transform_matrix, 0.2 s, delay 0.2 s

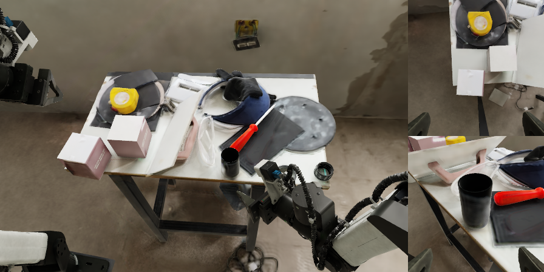R 260 -53 54, 61 72 -34, 76 -65 -1, 88. L 270 399 314, 47 0 -88, 0 -100 0, 94. Camera -58 -43 710, 55 17 -82, 18 -98 -9
right matrix: 0.224 0.763 0.606 0.260 0.254 -0.646 0.720 -0.053 0.941 -0.007 -0.339 0.054; gripper: 0.088
left matrix: 0.883 0.003 0.469 0.270 0.004 -1.000 -0.001 0.399 0.469 0.003 -0.883 0.314; gripper: 0.094

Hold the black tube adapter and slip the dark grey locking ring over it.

right matrix: 0.177 0.769 0.615 0.271 0.212 -0.640 0.739 -0.037 0.961 -0.001 -0.276 0.061; gripper: 0.082
